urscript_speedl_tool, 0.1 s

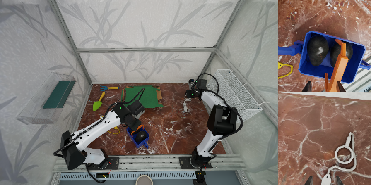R 411 754 627, -10 76 65, 99 1 13, 30. L -32 699 316, 19 96 18, 79 -4 -61, 33. Camera 882, 0 76 65, 100 1 0

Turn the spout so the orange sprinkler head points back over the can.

speedl(in_tool([-0.016, -0.105, -0.061, 0.31, 0.06, -0.31]), a=5) # right
rq_move(175) # right
speedl(in_tool([0.012, -0.040, 0.002, 0.13, 0.00, -0.42]), a=5) # left
rq_move(162) # left
